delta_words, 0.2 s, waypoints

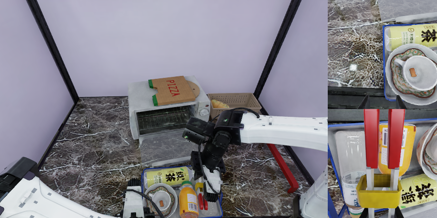R 114 567 293, -19 98 -9, -98 -19 5, 25. L -83 565 188, -5 71 71, 100 0 7, 31. Camera 684, -1 66 75, 100 2 0

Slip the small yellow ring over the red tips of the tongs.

R left 2 down 7 away 2 tipaway 0 close 25 L down 1 near 1 tipaway 0 close 1
